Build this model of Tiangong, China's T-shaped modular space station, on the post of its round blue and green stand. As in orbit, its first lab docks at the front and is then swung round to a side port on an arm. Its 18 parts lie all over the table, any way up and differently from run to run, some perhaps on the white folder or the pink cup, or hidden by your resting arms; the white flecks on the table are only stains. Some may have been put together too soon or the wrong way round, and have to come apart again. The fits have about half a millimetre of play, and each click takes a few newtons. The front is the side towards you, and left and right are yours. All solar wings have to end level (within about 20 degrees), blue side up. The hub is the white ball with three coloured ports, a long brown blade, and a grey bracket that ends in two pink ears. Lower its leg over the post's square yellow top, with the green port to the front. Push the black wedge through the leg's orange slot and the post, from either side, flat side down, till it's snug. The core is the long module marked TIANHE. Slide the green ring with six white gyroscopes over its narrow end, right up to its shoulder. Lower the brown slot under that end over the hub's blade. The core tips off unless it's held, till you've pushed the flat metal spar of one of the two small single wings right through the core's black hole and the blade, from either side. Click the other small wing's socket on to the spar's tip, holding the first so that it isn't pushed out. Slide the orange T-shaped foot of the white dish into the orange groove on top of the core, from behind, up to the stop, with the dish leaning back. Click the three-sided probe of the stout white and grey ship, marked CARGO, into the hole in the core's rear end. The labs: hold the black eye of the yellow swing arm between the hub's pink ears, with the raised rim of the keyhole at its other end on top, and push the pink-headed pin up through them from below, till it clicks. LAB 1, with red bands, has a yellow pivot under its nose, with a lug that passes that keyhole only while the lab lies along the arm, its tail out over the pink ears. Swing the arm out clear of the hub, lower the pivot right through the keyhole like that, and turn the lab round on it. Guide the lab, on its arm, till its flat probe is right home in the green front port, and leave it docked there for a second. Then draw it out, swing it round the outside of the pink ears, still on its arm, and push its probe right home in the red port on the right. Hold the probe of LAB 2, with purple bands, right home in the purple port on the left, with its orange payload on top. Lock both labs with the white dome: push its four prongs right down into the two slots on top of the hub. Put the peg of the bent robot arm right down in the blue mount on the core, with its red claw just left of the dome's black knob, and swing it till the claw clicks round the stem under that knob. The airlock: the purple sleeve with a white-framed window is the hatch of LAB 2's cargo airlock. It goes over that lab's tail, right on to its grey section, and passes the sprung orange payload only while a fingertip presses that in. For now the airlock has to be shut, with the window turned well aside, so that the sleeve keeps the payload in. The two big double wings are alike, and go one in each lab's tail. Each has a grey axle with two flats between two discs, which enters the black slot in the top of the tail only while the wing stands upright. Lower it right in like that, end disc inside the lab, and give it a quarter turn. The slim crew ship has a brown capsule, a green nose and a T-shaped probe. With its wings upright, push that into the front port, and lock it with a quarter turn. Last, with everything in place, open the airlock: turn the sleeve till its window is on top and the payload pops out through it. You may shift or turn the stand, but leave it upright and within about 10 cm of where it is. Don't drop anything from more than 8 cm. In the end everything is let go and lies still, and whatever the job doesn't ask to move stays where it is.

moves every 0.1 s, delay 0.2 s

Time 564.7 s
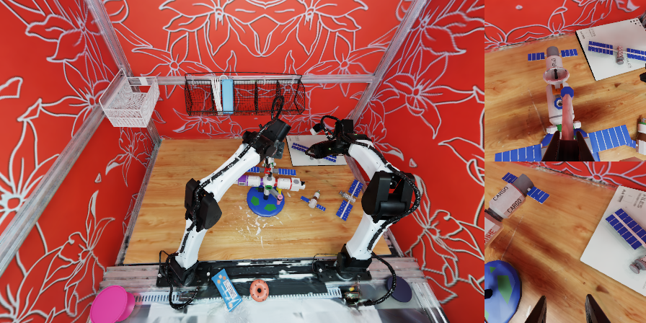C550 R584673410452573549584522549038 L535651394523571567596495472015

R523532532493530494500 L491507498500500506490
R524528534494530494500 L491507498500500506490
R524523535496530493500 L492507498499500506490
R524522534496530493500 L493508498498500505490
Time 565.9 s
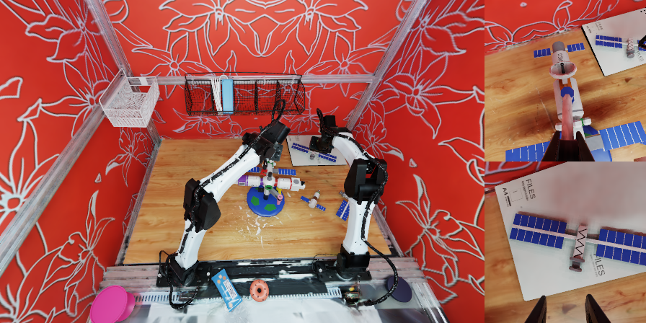C550 R601689430504587549596509475038 L533654393518572567596502471015

R508523505496510497500 L501497500
R507521505497507497500 L501497500
R506519508498506497500 L501497500
R506520509499505497500 L501497500
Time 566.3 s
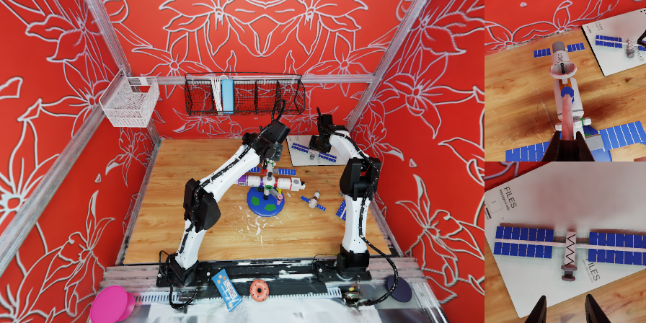C550 R604692432512588546593506464038 L533654393518572567596502471015

R507521509499505497500 L501497500
R507522508498505497500 L501497500
R507520509499505497500 L501497500
R506517507499504497500 L501497500
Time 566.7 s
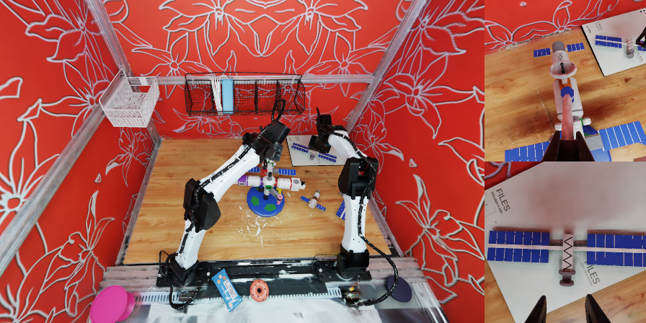C550 R605694433514589544592505461038 L533654393518572567596502472015

R506515505499504498500 L501497500
R505513505500503498500 L501497500
R505513505500503498500 L500497501
R505514505499503498500 L500497501
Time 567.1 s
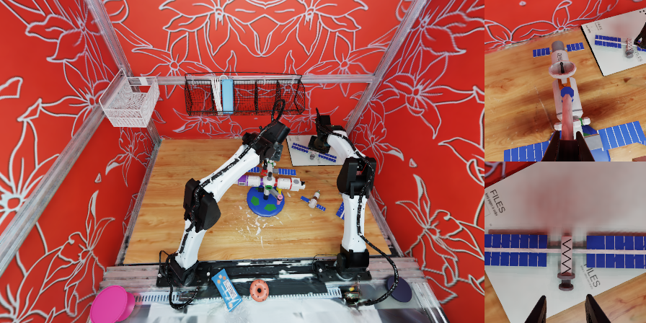C550 R605695434515589544591505460038 L533654393519572567596501472015

R505514505499502498500 L500497501
R504513504500502498500 L500497500
R503509502 L501497500
R502503502 L500497500
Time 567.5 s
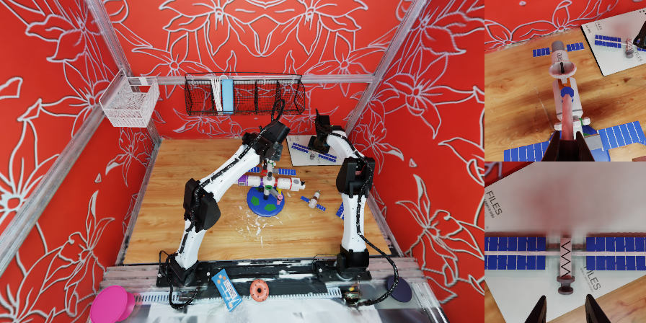C550 R606697435516589543591504458038 L533654393519572567596501472015

R501501502 L500497500
L500497500
L500498500
R500502499 L500498500
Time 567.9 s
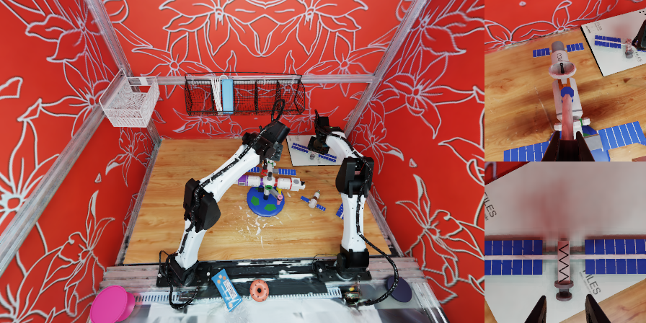C550 R606698435517588543590503457038 L533654393519572567596501472015

R499501498
R499500499
hold
R500498500
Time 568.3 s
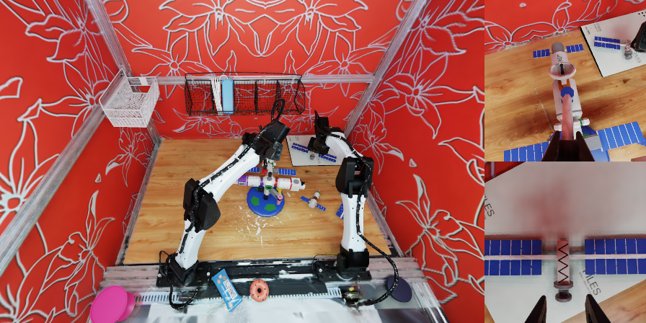C550 R606699435518589543590503457038 L533653393519572567596501472015

R500498500
R500498500
R500498500
R500498500
R500498500
R499498500
R499498500
R500498500
R500498500 L500501500500500499490
L500501500501499498490
L500502500
R499498500 L500502500
L501502501
